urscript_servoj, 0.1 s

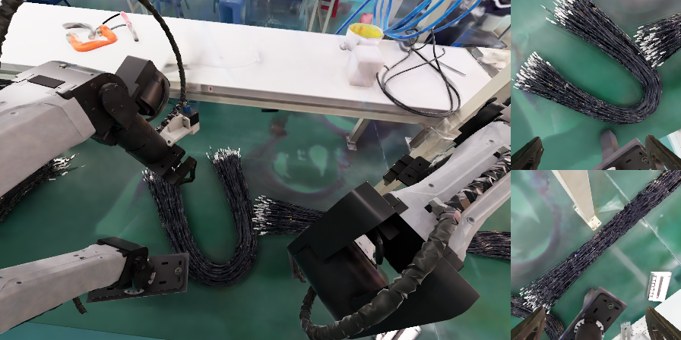R joints -65 52 54 -77 -4 -10, 78 -372 313, 17 -21 -96, -82 -58 -1, 93. L joints -23 66 59 -69 5 16, 197 133 304, 18 -16 -97, -64 -77 1, 93. Camera -80 -1 706, 54 -10 -84, -11 -99 5
servoj([-1.1294, 0.9005, 0.9399, -1.3429, -0.0618, -0.1661]) # right
rq_move(0) # right
servoj([-0.3975, 1.1506, 1.0212, -1.2078, 0.0804, 0.2853]) # left
rq_move(0) # left

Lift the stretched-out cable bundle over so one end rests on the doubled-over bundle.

servoj([-1.2096, 0.9828, 0.9049, -1.2185, -0.0255, -0.0709]) # right
servoj([-0.5297, 1.2126, 0.9941, -1.1241, 0.0631, 0.2502]) # left
